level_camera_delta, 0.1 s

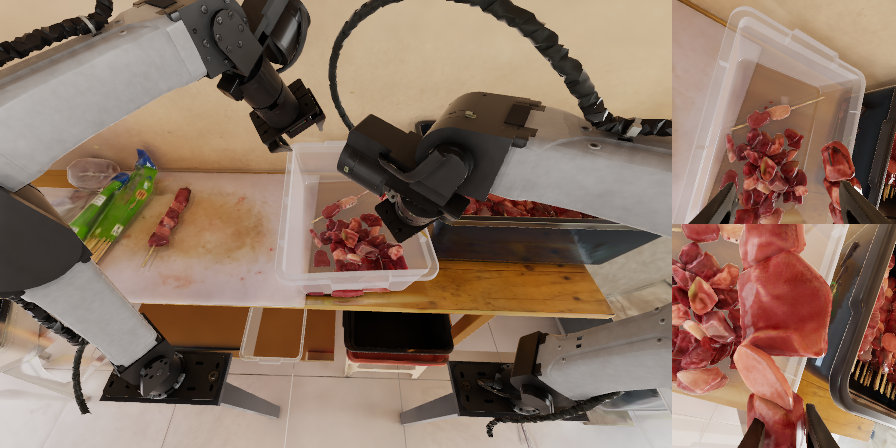R 123 344 299, 17 82 55, 83 -42 37, 25. L -65 282 438, 25 83 50, 86 -43 28, 67. Camera 562, -1 78 63, 100 1 0

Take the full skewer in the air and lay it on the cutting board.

R462489502510502494475 L538483494502491495508
